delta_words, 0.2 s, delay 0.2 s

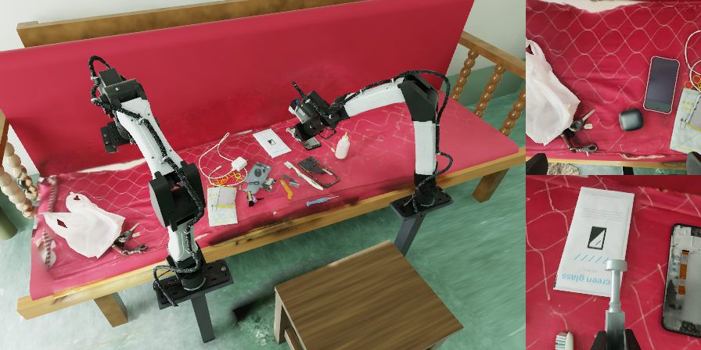R 132 817 1071, -41 75 51, 79 1 62, 12. L -345 604 751, -21 87 45, 92 2 39, 94. Camera 925, 0 69 72, 100 0 0

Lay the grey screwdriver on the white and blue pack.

R left 46 down 29 away 43 tipnear 1 cw 6 tipright 2 close 5
